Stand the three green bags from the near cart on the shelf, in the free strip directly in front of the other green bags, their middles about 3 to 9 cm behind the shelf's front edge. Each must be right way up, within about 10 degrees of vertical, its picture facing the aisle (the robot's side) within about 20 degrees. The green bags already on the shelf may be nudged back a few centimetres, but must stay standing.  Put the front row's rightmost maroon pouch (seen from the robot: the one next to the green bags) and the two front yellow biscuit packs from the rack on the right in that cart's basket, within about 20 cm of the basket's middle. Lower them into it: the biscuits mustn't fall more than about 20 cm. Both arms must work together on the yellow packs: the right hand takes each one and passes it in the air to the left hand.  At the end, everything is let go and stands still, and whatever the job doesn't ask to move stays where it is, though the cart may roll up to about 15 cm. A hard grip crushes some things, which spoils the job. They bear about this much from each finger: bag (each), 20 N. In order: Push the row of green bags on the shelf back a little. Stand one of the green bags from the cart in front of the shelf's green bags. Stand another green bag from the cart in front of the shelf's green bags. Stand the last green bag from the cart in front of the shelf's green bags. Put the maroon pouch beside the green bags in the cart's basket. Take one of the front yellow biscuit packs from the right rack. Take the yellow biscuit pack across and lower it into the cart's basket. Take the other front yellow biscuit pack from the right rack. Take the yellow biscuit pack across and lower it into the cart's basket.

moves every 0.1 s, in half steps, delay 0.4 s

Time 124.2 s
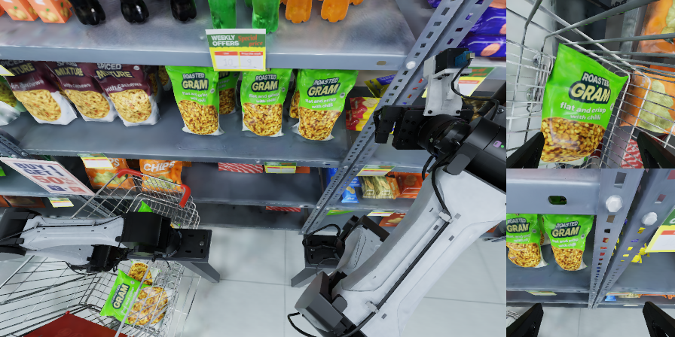C559 R568580333504552585600498497095 L372733317492574567497433574093

L534502502501500488500
L526500503502500490500
L518498503502500492500
L510498504
L506498502
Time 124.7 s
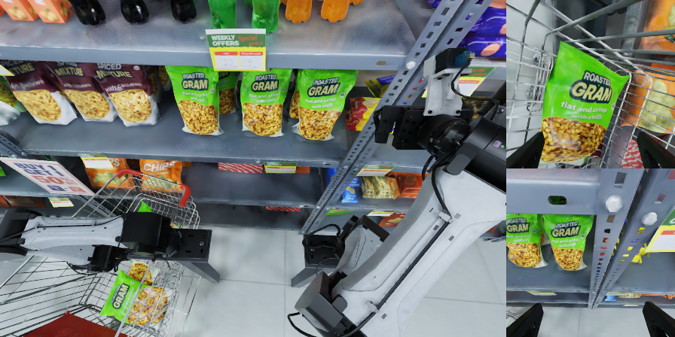C559 R568580333504552585600498497095 L373734317493574567497433574093

hold
hold
hold
hold
hold
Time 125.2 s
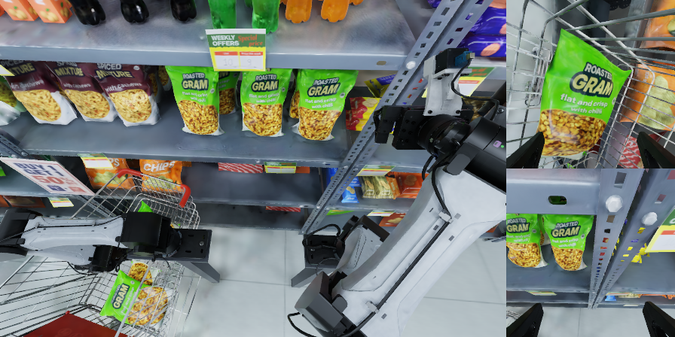C559 R568580333504552585600498497095 L376734317495574567494433574093

L498522498504502502500
L496546492504504502500
L500566490506506502500
L499568486506508502500
L502548492506506502500
L504532498506506502500
L506516510506506502500
